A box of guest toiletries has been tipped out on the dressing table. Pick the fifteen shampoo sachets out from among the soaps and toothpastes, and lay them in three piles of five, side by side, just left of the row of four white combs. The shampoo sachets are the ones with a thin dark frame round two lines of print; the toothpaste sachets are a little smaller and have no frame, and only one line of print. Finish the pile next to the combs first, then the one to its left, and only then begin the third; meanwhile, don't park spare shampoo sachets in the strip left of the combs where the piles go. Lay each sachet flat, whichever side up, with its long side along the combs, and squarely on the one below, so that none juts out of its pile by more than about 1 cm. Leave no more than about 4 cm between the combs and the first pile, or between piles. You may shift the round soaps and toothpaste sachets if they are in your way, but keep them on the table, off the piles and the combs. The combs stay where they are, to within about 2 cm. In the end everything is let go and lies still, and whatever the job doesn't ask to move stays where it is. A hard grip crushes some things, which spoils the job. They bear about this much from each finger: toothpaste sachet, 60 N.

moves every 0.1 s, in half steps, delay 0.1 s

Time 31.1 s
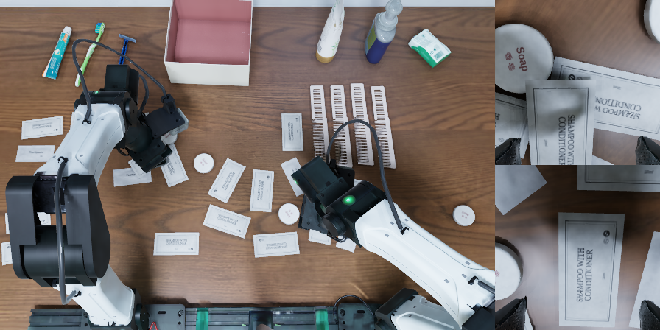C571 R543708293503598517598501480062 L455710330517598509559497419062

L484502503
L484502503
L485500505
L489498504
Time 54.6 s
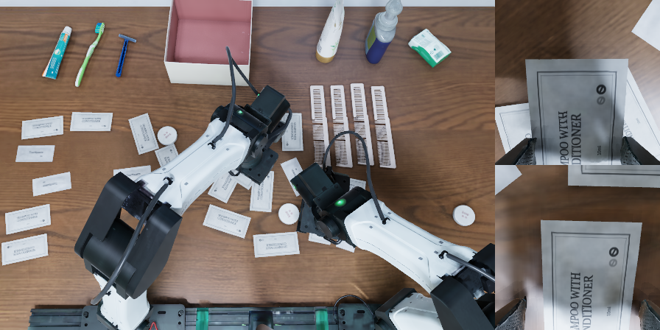C571 R544719293503599515598500480062 L508707323509599511585498448046

R502502498 L557486573509452503500
R502502498 L557488573509452503500
R502502498 L557488573509452503500
R502502498 L555492574508452501500
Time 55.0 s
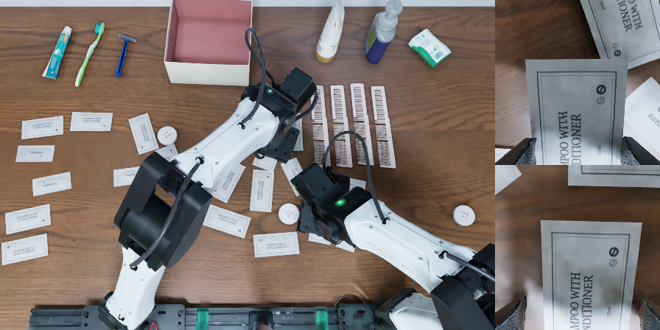C571 R544719293503599515598500480062 L518707333505599512595499468046

R502502498 L555494574508454501500
R502502498 L535492553508466501500
R502502498 L530496546508470501500
R502502498 L530496544509472503500
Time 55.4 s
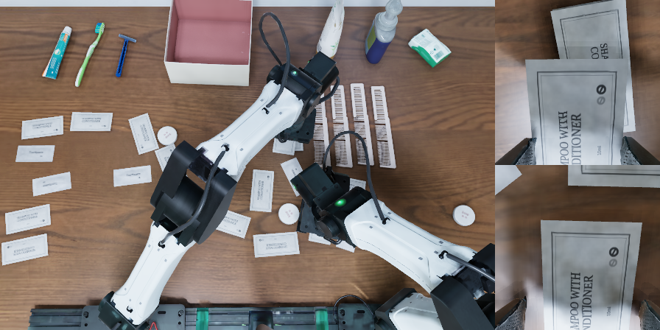C571 R544719293503599515598500480062 L525708340502599512599500486046

L525496538508478501500
L517502530510482500500
R502502498 L510500525510484500500
R502502498 L508494523510488500500
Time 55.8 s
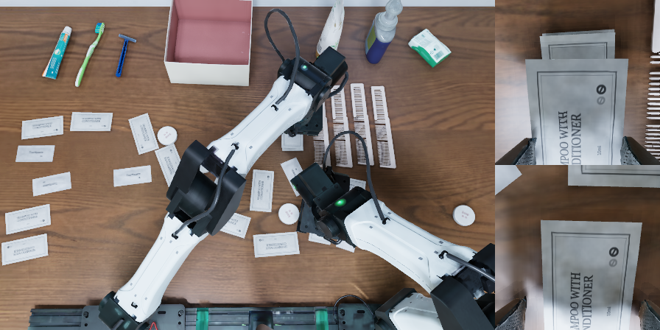C571 R544719293503599515598500480062 L529710344502599514600499496046

R504502497 L503494518509494503500
R502502498 L500494512507496503500
R502502498 L500492512507498503500
R502502498 L500492512507498503500
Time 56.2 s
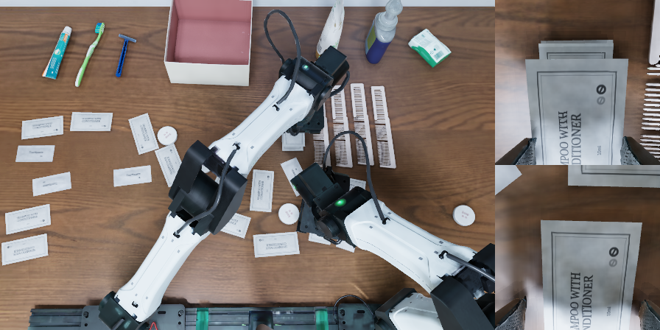C571 R544719293503599515598500480062 L529710344502599515600499498046

R502502498 L500492512507500503500
R502502498 L499506508
R502502498 L499516504503500504500
R502502498 L498524500
